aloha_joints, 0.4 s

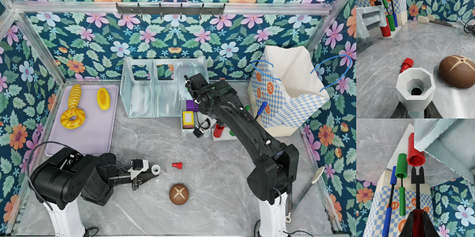R joints 29 121 120 -80 35 -103, 431 -178 188, 38 -44 -81, 76 64 1, 15. L joints -17 114 19 74 58 20, 253 76 44, 19 -96 -22, -98 -19 0, 21. Camera -5 -2 853, 53 -1 -85, 0 -100 1
[-0.299, 1.988, 0.336, 1.285, 1.021, 0.344, 0.23, 0.501, 2.116, 2.103, -1.397, 0.611, -1.806, 0.16]

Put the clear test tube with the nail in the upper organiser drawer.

[-0.299, 1.988, 0.336, 1.285, 1.021, 0.344, 0.11, 0.495, 2.092, 2.030, -1.340, 0.610, -1.815, 0.00]
